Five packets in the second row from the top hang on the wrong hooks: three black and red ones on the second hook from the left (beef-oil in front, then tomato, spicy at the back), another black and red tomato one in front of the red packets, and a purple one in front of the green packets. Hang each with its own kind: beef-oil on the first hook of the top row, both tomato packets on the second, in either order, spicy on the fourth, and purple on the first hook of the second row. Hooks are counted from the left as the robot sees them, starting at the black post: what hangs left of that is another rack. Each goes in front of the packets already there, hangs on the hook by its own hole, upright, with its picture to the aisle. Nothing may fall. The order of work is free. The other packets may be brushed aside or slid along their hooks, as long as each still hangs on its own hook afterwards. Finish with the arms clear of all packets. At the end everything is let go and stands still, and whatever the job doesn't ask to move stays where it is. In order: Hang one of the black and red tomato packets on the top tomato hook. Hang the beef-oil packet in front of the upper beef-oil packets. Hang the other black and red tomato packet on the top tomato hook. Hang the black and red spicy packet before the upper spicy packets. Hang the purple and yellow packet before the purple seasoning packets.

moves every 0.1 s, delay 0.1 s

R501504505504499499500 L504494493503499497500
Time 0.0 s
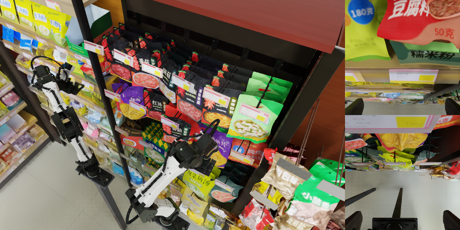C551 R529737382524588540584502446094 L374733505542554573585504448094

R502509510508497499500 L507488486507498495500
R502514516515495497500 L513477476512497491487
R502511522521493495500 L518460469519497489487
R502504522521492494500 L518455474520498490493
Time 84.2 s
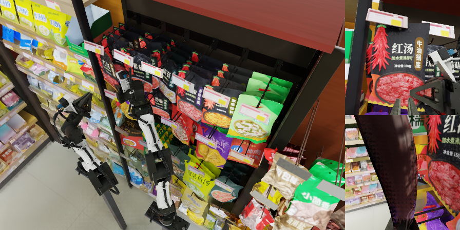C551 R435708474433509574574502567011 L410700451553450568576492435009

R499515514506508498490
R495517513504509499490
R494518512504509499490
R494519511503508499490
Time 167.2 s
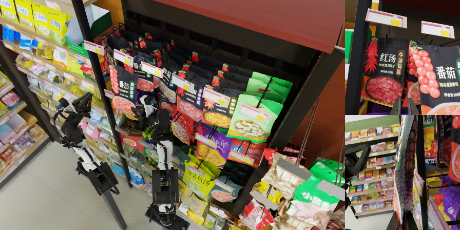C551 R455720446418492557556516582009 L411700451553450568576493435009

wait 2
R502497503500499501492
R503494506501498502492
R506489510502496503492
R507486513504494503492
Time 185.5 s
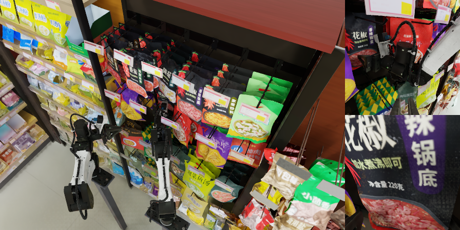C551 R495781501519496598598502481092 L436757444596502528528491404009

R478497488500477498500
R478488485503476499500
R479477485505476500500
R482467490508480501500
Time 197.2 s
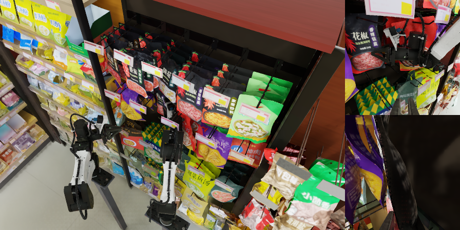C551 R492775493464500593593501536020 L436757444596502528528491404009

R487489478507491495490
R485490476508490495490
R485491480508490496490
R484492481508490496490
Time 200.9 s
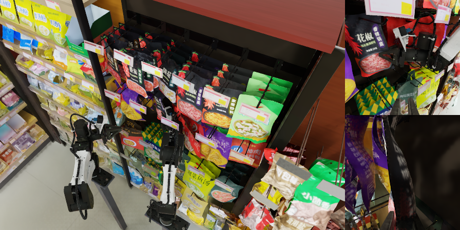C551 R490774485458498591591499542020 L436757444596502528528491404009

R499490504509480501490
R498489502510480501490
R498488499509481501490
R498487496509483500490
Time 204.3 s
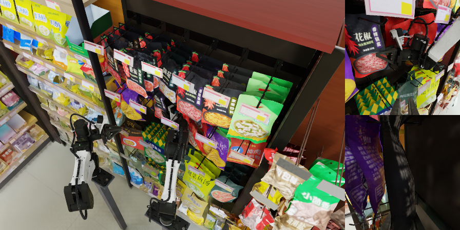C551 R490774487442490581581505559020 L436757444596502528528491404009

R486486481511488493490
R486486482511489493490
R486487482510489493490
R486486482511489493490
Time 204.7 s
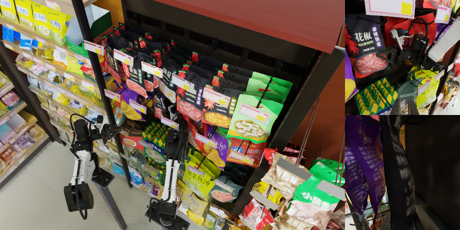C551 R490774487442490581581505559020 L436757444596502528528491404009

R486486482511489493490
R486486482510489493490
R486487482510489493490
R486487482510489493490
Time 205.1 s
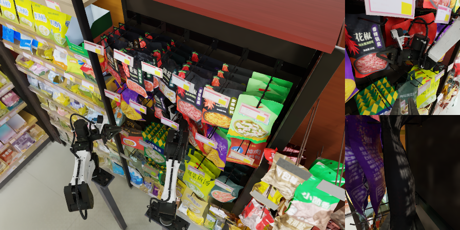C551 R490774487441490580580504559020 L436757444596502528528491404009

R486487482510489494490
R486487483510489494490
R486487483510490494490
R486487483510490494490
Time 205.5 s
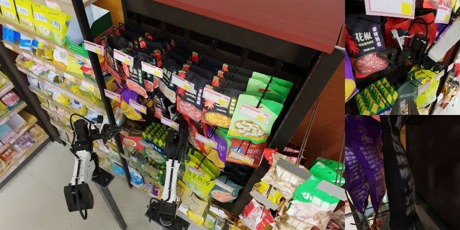C551 R490774487441490580580504560020 L436757444596502528528491404009

R500500500500500500490
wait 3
R500500501503500498490
R501500502505500496490
R502499503510500493490
R502499504514500490490
R501497501517499487490
R499495496519499485490
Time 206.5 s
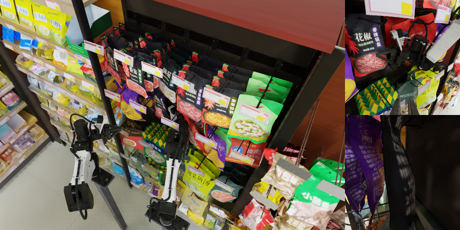C551 R490775489441486580581497559020 L436757444596502528528491404009

R498494492518497485490
R496493488517496485490
R494492485515493486490
R492492483513491487490
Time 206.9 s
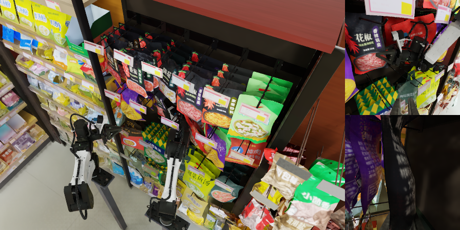C551 R492775489442485580581487557020 L436757444596502528528491404009

R490492481511490488490
R489492479511489488490
R489492479511490488490
R489492480511490488490
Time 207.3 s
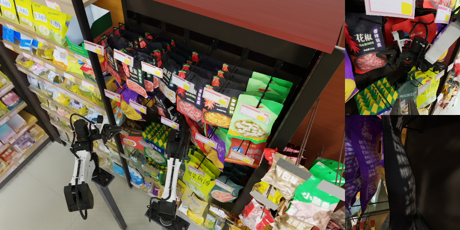C551 R492775489441485580581486557020 L436757444596502528528491404009

R489492480510490489490
R489492480510490489490
R489492480510490489490
R489492480510490489490
R489492480510490489490
R489492480510490490490
R489492480510490490490
R489492480510490490490
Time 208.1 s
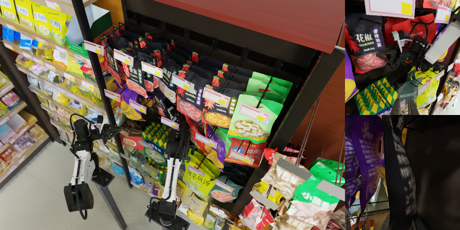C551 R492775489441485579581485557020 L436757444596502528528491404009

R489492480510490490490
R489492480510490490490
R489492480510490490490
R500500500500500500490
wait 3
R500496499
R500493499
R500489499
R500485499
R500485499
R500485499
R500485499
R500485499
R500485499
R500485499
R500486499
R500486499
R500486499
R500487499
R500487500
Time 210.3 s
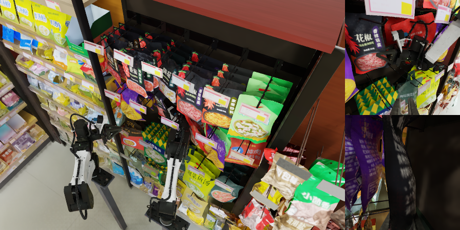C551 R492775489441487580581488558020 L436757444596502528528491404009

R500487500504500499490
R500487500504500499490
R500488500505500499490
R500488500505501499490
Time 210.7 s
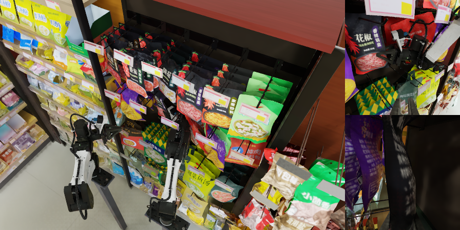C551 R492775489440488579580489558020 L436757444596502528528491404009

R500488500505501499490
R500488500505501499490
R500488500505501499490
R500488500505501499490
R500488500505501499490
R500488500505501499490
R500489500505501499490
R500489500505501499490
R500489500505501499490
R501489500505501499490
R500489500505501499490
R501489500505501499490
R500490500505501499490
R500490500505501499490
R501490500505501499490
R500490500504500499490
R500490500504500499490
R500490500504500499490
R500491500504500499490
R500491500504500499490
R500491500504500499490
R500492500504500499490
R500492500503500499490
R500492500503500500490
R500492500
R500493500
R500493500
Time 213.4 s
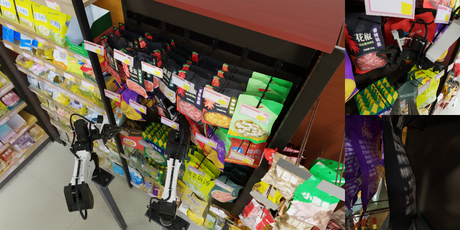C551 R492774489441487580581487558020 L436757444596502528528491404009

R500493500
R500493500
R500494500
R500494500
R499493500
R499492500
R499491499
R499491499
R498491498
R497491497
R495492494503499499490
R493492491503499499490
R491493488503498499490
R489493485503498499490
R487495482504497499490
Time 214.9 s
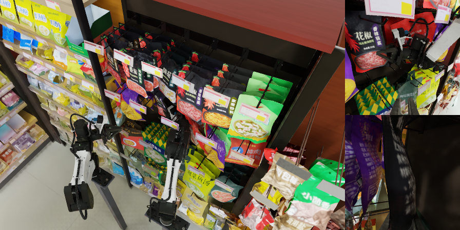C551 R492773488441487580581487557020 L436757444596502528528491404009

R484497480504495498490
R482497476505494497490
R480498473506492496490
R478499471507490495490
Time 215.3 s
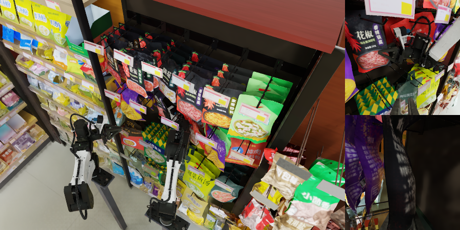C551 R492771485442488581581490557020 L436757444596502528528491404009

R475500470507488494490
R474501472508488494490
R472502471508487494490
R470503471509487494490
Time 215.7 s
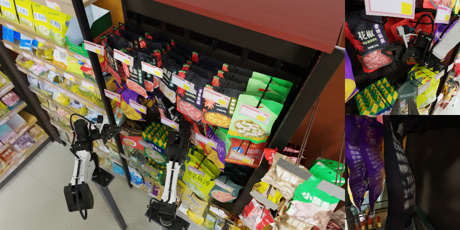C551 R493770483442489581581491558020 L436757444596502528528491404009

R468504471509486493490
R467505472509486493490
R465506472509485493490
R463507471509484493490
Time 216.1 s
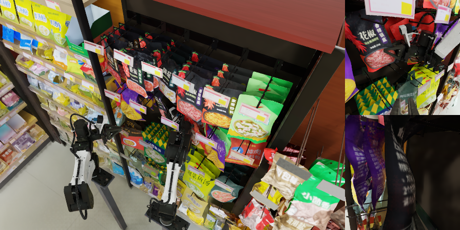C551 R494769481441489580581490558020 L436757444596502528528491404009

R463507472509484493490
R463507474509485493490
R464508478509487494490
R465508481509488494490
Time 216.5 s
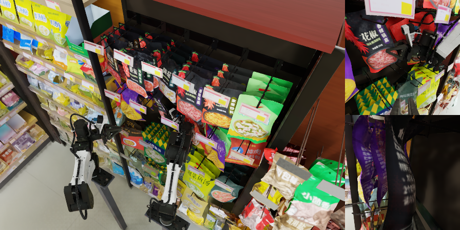C551 R493769478438490578578489561021 L436757444596502528528491404009

R466508482509489494490
R466508483509490495490
R467508484508490495490
R467508485508490495490
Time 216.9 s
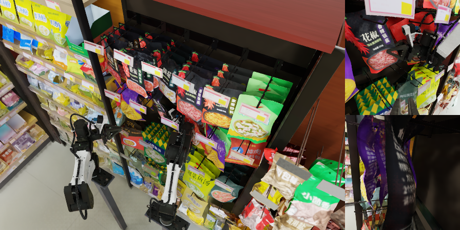C551 R492769477436490577577488563020 L436757444596502528528491404009

R468508485508491496490
R468508486508491496490
R468508486508491496490
R469508486508491496490
R468508486508491496490
R469508486508491496490
R469508486508491496490
R469508486508492496490
R469508486508492496490
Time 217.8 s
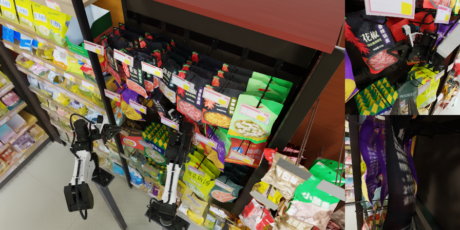C551 R492769477435490576576487563020 L436757444596502528528491404009

R469508486507492496490
R469508487507492496490
R469508487507492496490
R469508487507492496490
R500500500500500500490
hold
R498501500
R499501505
R501502510
R503502515
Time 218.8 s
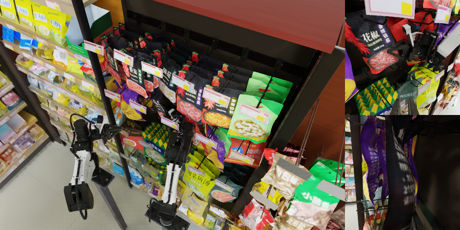C551 R492769476435491575576488564020 L436757444596502528528491404009

R505502519
R506502524
R505502523
R504502521
R503502520
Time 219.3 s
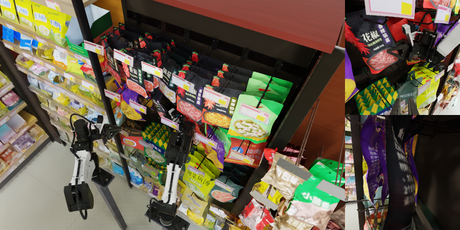C551 R492769477434492575575488565020 L436757444596502528528491404009

R503502519
R502502518
R501502518
R501502518
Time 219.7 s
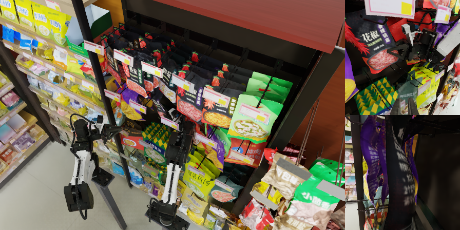C551 R492769477434492575575488565020 L436757444596502528528491404009

R501502518
R501503517
R501503517
R500505519502502501490
R499507521502502501490
R498510524502502501490
R496513527502503502490
R494516530503503502490
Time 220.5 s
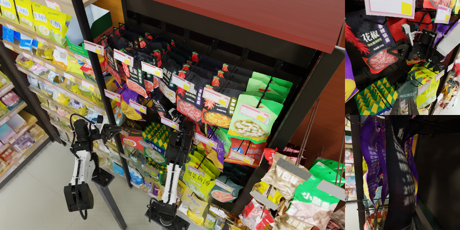C551 R493769477434492574575487565020 L436757444596502528528491404009

R493518533503503502490
R493517532502504502490
R492519533502504503490
R490520534501504503490
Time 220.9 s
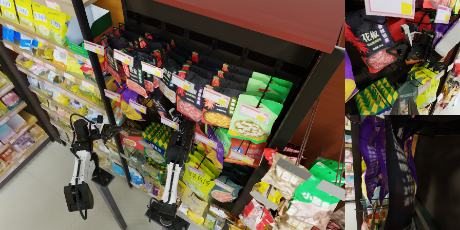C551 R493769478433491574574485565020 L436757444596502528528491404009

R489521536501504503490
R489521535501504504490
R488522536500505504490
R487524538500505504490
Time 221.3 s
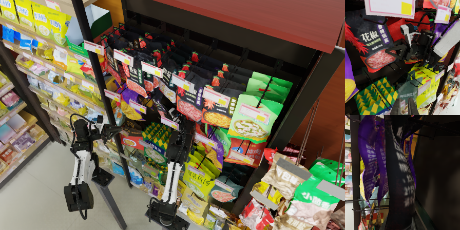C551 R493769479433490574574483565020 L436757444596502528528491404009

R487523536499505504490
R487523535499505505490
R487522534498505505490
R486522533497504505490
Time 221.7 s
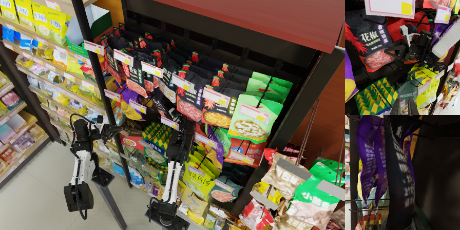C551 R493769480433489574574481564020 L436757444596502528528491404009

R486522532497504505490
R486522532496504505490
R486521532496504505490
R486521531496504505490
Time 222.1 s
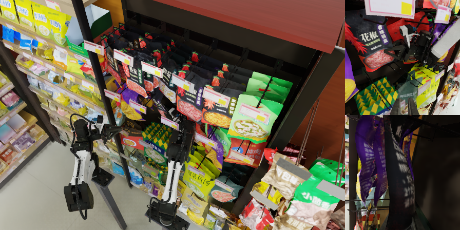C551 R493770481433488574574480564019 L436757444596502528528491404009

R486521531496504506490
R486522531496504506490
R486521531496504506490
R486521531496504505490
R486522530496504505490
R486521530496504505490
R486522530496504506490
R485521530496504506490
R500500500500500500490
hold
R498501500
R497502500
R496502500
R495502499
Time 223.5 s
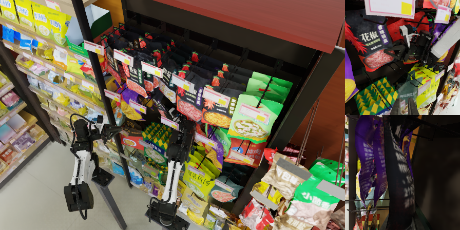C551 R493770481433489574574480564019 L436757444596502528528491404009

R494502498
R496499495
R498497491
R500494488
R502492485
R503490484
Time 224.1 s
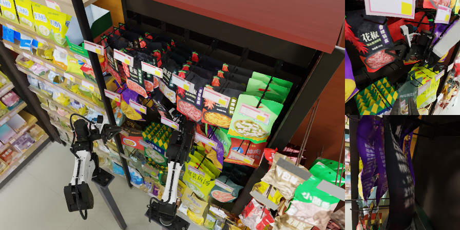C551 R494769479433490574574483565019 L436757444596502528528491404009

R504489483503500499490
R504489482504500499490
R502491486505499498490
R501493489505499498490
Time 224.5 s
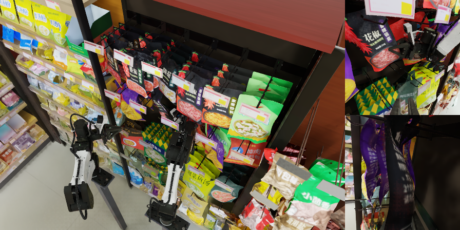C551 R494768475432492573573485566019 L436757444596502528528491404009

R503492494506502499490
R505492496506503499490
R505492496506504499490
R506491497506504499490
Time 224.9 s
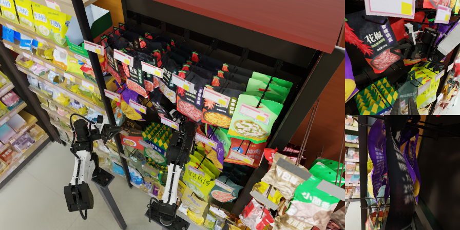C551 R493768474431492572572485568019 L436757444596502528528491404009

R506492497506504499490
R506491497506504499490
R506491498506505499490
R507491498507505499490
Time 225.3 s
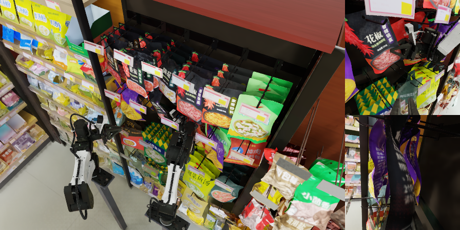C551 R493768474430492571571485568019 L436757444596502528528491404009

R507491498507505499490
R507491498507505499490
R507491499507505499490
R507492499507506500490
R506493499508506500490
R506493500509507500490
R506494500509507500490
R505495501510507501490
R505495501511508501490
R505496501511508501490
R505497501512509501490
R504497502513509501490
R504498502513510500490
R505499502514511500490
R505500502514512499490
R505501501515512499490
R504501501515513498490
R504502501515513498490
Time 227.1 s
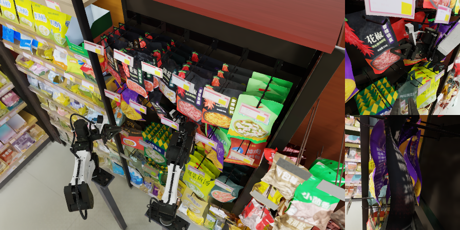C551 R493768474430492571571485568019 L436757444596502528528491404009

R504503501514512498490
R503503501513512499490
R503503501512511500490
R503503501512511500490
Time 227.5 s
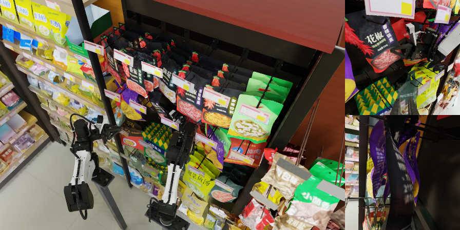C551 R494767474432490572572480566019 L436757444596502528528491404009

R502503501510510501490
R501503503509509501490
R501503504507508502490
R501504505506507502490
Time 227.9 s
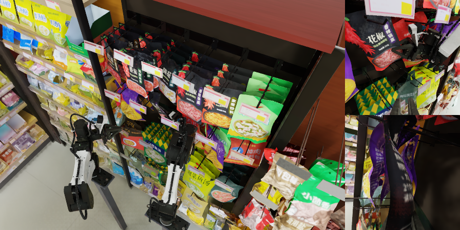C551 R494767473434488574574476563019 L436757444596502528528491404009

R501504505505506502490
R500504504504505502490
R500503503503504502490
R500503503501503502490
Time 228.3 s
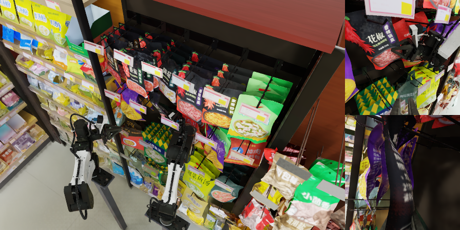C551 R494767474436484576576473559019 L436757444596502528528491404009

R500502502500502502490
hold
hold
hold
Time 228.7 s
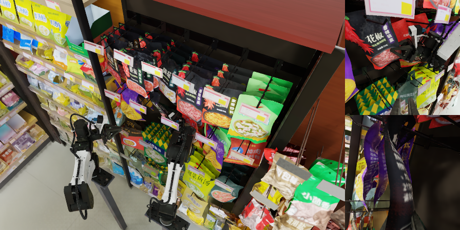C551 R494767474438483577578474557019 L436757444596502528528491404009

hold
hold
hold
hold
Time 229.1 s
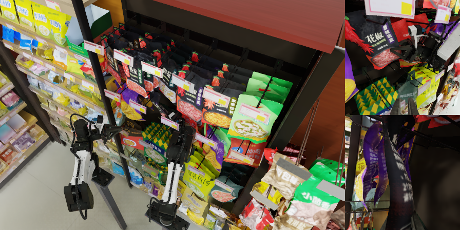C551 R494767474438483577578474557019 L436757444596502528528491404009

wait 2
R499502499
R498503499498499499490
R498504499497499499490
R497504499496499499490
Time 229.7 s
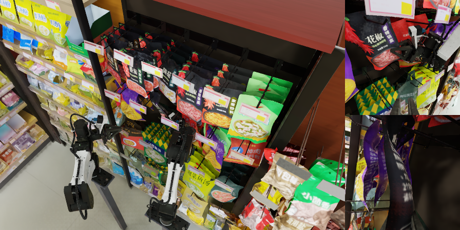C551 R494768474438484577578475557019 L436757444596502528528491404009

R496505500496498499490
R495506500495498500490
R494507502494497500490
R492508504493497501490
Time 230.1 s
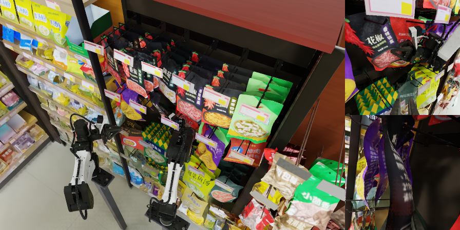C551 R494768474439484577578476557019 L436757444596502528528491404009

R490510506491496501490
R489512508490496501490
R488514510489495502490
R487515512487495502490
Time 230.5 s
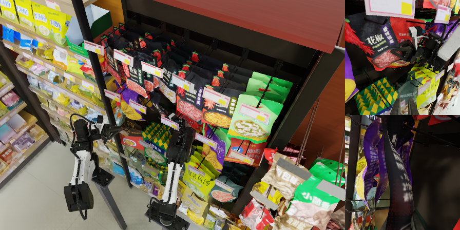C551 R494768474439484577578476557019 L436757444596502528528491404009

R485517514486494503490
R484518516484493503490
R482521517482493503490
R481524517481492504490
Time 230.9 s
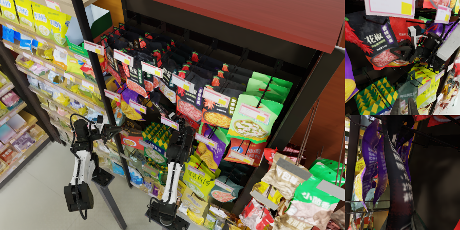C551 R494767475439483577578475557019 L436757444596502528528491404009

R481525515480492504490
R480526516479492504490
R479526517478492504490
R479526516478492504490
